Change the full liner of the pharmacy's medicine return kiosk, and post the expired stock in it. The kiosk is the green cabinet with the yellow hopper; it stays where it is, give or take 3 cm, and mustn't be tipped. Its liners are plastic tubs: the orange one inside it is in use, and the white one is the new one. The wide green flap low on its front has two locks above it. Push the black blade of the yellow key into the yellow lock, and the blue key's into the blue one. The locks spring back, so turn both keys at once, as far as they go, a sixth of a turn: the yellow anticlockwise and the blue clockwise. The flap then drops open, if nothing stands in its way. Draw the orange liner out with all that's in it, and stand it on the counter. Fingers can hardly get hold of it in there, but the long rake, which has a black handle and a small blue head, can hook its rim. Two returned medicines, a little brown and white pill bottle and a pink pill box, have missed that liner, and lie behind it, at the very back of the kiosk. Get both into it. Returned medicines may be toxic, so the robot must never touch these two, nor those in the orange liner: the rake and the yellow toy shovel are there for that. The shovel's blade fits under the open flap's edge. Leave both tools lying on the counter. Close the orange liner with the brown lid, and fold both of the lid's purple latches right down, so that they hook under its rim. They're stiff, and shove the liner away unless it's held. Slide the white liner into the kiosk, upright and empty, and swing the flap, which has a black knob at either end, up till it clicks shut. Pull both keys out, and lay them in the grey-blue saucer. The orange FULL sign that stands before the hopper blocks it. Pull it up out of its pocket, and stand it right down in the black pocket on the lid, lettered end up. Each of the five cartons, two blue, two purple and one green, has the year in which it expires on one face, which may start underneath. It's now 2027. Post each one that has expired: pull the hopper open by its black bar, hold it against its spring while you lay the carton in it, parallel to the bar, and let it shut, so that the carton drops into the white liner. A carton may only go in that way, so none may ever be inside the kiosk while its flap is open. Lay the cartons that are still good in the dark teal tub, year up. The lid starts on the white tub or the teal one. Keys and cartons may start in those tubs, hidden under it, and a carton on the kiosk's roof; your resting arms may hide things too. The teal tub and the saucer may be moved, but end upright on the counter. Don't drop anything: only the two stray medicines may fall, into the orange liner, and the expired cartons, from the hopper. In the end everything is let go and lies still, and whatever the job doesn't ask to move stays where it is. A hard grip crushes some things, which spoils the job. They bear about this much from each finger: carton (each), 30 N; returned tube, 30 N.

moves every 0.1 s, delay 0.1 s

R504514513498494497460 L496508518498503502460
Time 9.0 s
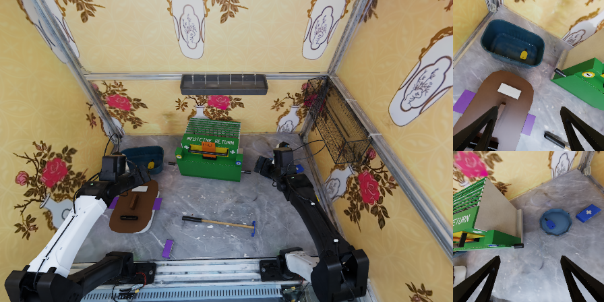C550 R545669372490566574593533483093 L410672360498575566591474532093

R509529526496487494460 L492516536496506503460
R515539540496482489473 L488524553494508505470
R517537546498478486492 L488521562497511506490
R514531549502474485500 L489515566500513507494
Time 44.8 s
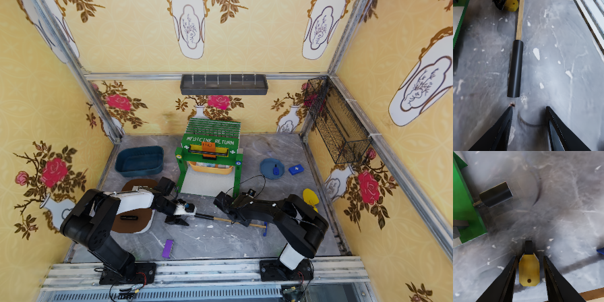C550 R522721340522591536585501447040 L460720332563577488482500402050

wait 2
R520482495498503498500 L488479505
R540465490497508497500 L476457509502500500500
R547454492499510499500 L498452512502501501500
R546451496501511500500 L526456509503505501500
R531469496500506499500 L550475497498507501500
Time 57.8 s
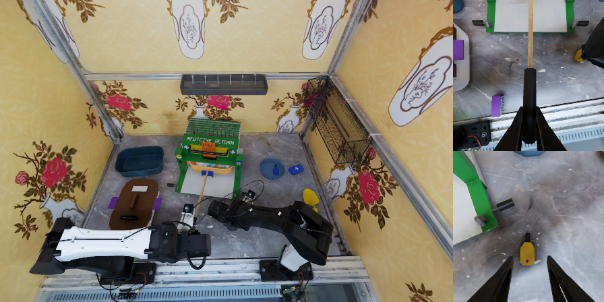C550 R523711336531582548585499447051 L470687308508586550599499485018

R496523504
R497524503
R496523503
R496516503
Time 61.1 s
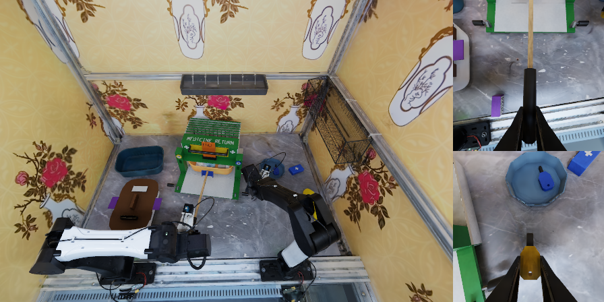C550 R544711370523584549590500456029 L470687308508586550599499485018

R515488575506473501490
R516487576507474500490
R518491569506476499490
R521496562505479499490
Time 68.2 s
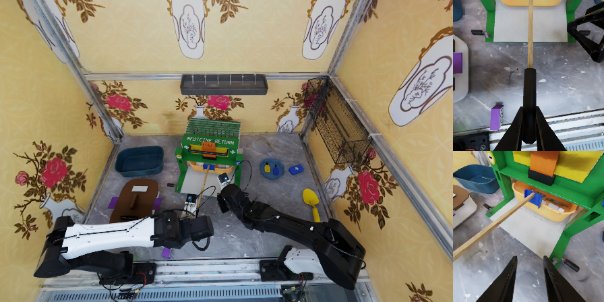C550 R498690352463560571588499547040 L471687317508586550599499485018

R502494503
R501494502
R499495500
R499497500
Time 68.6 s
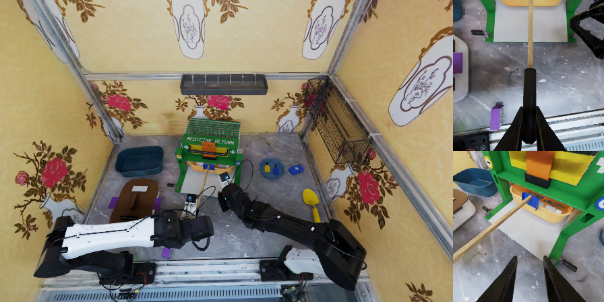C550 R498689353463558572589500546040 L471687317508586550599499485018

hold
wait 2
L498494502501500502490
L496488503502499503490
L496484503502499503490
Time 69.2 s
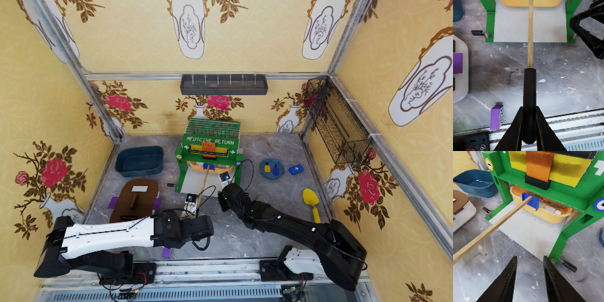C550 R498689353463558573589500546040 L471686317509586550599499485018

L495484503502498504490
L495492502502499504490
L496495503502499503490
L500498510502499501490
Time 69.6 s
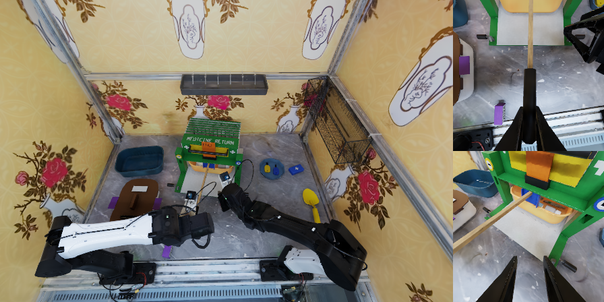C550 R498689353463558573589500546040 L471682317507586550599500485018

L504498517501500500490
L503506522501500501490
L503514524501501502490
L503525517
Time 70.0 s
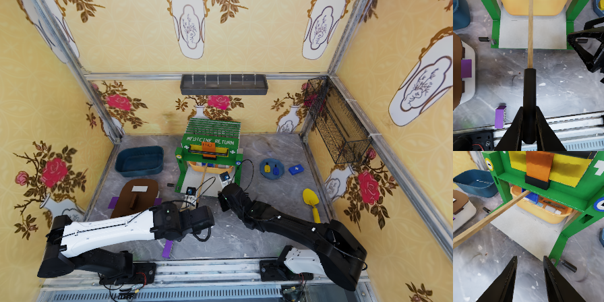C550 R498689353463558573589500546040 L471682322506586550599500487018

L502535511500502502490
L500538498501502503490
L501536491502502502490
L497521478
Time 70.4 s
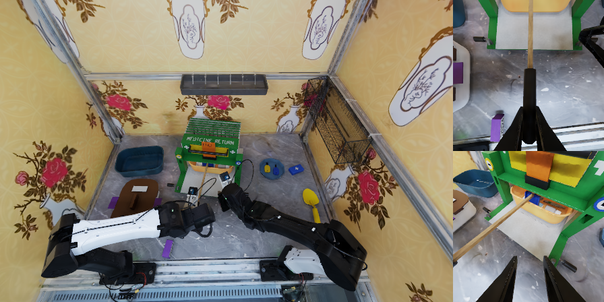C550 R498689353463558573589500546040 L471690324505586550599502487018

L494509468
L491505460
L486504458
L482506460499498501490
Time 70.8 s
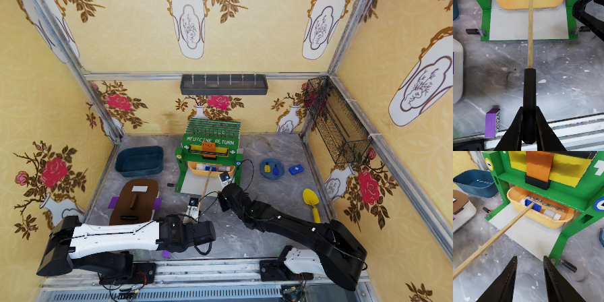C550 R498689353463558573589500546040 L472692315509585552599500483018

L480508461499497502490
L482508461500497503490
L485507461500496504490
L486495485500496503490
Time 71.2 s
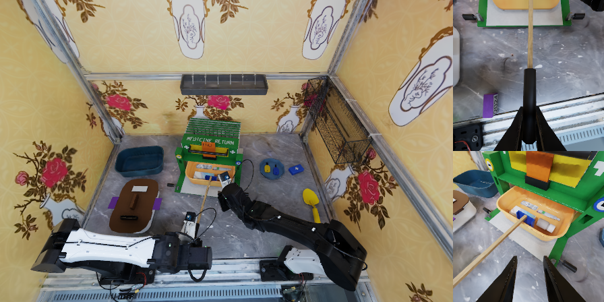C550 R498689353463558573589500546040 L471692302512585552598498482018

L486482509500494503490
L485464517500495503490
L483451511500498505490
L476457508502494504490
